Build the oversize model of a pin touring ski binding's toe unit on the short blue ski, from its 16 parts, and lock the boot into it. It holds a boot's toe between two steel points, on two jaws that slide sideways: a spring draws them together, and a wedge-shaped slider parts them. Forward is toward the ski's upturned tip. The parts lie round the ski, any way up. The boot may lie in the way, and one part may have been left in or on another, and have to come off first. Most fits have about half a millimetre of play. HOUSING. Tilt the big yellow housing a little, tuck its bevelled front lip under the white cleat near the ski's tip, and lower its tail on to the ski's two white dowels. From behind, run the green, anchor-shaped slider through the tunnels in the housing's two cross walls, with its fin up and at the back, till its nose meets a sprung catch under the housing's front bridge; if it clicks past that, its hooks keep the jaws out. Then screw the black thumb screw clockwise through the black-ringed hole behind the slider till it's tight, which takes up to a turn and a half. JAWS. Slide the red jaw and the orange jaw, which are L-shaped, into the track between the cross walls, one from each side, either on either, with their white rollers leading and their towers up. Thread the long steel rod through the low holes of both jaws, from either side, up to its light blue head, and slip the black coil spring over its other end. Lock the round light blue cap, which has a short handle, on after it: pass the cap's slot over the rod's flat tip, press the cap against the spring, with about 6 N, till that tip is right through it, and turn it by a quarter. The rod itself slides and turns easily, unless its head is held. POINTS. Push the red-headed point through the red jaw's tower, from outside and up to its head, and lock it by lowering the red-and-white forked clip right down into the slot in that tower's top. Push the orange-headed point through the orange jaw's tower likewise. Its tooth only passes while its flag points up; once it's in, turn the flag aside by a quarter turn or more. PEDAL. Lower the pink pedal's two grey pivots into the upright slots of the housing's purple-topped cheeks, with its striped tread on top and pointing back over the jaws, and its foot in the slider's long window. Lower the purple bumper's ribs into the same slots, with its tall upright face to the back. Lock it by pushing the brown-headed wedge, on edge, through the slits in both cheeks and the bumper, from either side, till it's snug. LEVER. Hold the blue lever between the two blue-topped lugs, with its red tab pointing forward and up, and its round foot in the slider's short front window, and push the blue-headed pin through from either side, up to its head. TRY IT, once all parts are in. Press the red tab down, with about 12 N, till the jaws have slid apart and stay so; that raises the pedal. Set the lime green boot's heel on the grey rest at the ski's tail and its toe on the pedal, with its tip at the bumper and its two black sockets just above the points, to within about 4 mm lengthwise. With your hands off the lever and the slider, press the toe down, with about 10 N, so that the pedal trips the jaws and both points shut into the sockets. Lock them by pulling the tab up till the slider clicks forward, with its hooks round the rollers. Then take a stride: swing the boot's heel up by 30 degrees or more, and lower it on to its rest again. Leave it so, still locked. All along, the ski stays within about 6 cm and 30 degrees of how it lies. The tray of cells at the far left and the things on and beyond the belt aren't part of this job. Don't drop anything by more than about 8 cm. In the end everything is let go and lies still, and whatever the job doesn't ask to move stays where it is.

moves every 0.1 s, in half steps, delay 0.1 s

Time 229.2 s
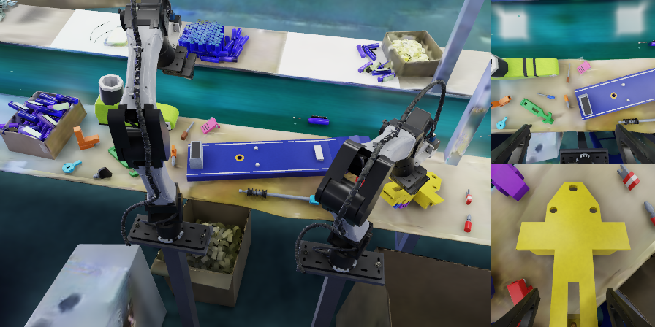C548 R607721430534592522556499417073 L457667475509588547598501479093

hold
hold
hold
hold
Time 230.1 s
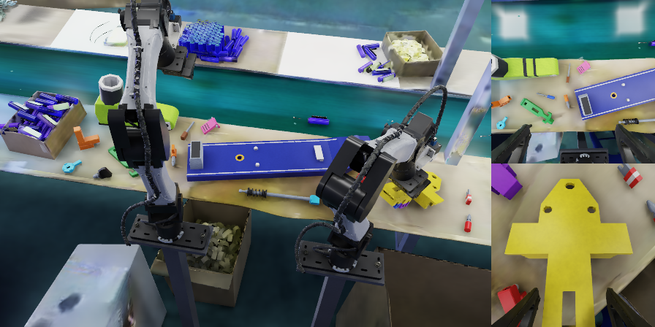C548 R608726429533592520556498417073 L457667475509588547598501479093

R515524518
R513518516506500499500
R512514514
R508508511
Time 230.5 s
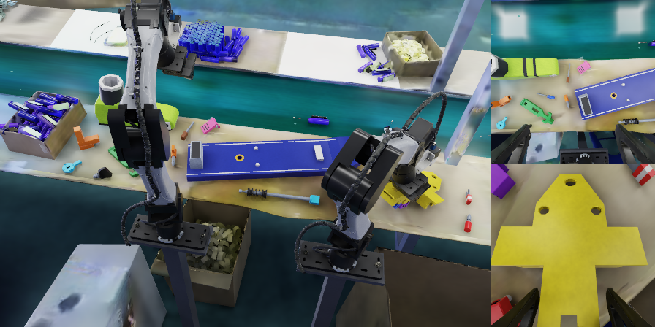C548 R610730431533592521556499417073 L457668475509588547598501479093

R505504509
R501502506
R499502504
R498502502
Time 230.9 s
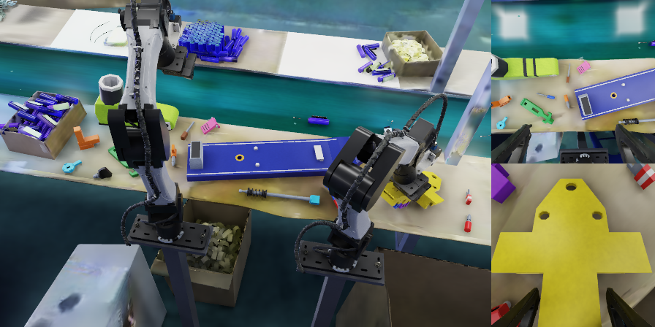C548 R611731432534591522556499417073 L457668475509588547598501479093

hold
hold
hold
R498502500500500500460
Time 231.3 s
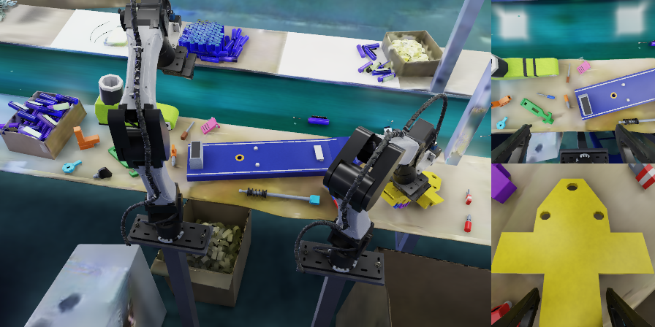C548 R611731432533591523557500418064 L457668475509588547598501479093

R500502500500500500460
R500500500500500500460
R500500500500500500460
R500500500500500500460
